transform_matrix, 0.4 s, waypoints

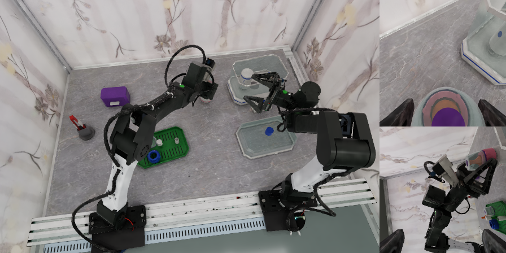R 360 -214 221, 50 87 3, -18 13 -98, 96. L 487 -82 105, 60 -48 -64, -63 -78 0, 76. Camera -108 42 872, 46 -3 -89, -11 -99 -2
right matrix: 0.849 -0.176 0.498 0.360 -0.481 0.131 0.867 -0.214 -0.218 -0.976 0.027 0.221; gripper: 0.096
left matrix: 0.499 -0.625 0.600 0.487 -0.398 -0.780 -0.482 -0.082 0.769 0.002 -0.639 0.105; gripper: 0.076

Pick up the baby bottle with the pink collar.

right matrix: 0.849 -0.176 0.498 0.360 -0.482 0.131 0.867 -0.214 -0.218 -0.976 0.027 0.221; gripper: 0.097
left gripper: 0.036
